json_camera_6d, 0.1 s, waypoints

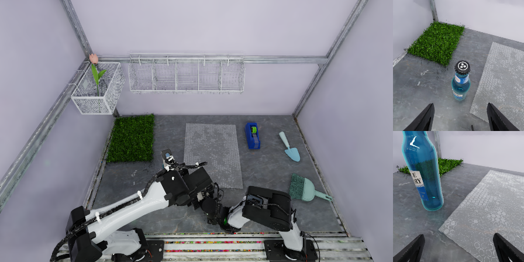R -14 257 890, -52 -51 69, 85 -42 33, 93. L -103 146 737, -34 -27 90, 92 -32 25, 64. Camera 901, 1 -63 -78
{"right": {"position": [-0.014, 0.257, 0.890], "rotation": [-0.122, -0.754, -0.645, 0.847, -0.418, 0.328], "gripper": 0.093}, "left": {"position": [-0.103, 0.146, 0.737], "rotation": [-0.220, -0.909, -0.354, 0.916, -0.318, 0.245], "gripper": 0.064}}

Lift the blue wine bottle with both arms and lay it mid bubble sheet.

{"right": {"position": [-0.054, 0.263, 0.885], "rotation": [-0.076, -0.725, -0.684, 0.851, -0.405, 0.334], "gripper": 0.093}, "left": {"position": [-0.095, 0.148, 0.751], "rotation": [-0.220, -0.873, -0.436, 0.872, -0.376, 0.313], "gripper": 0.062}}
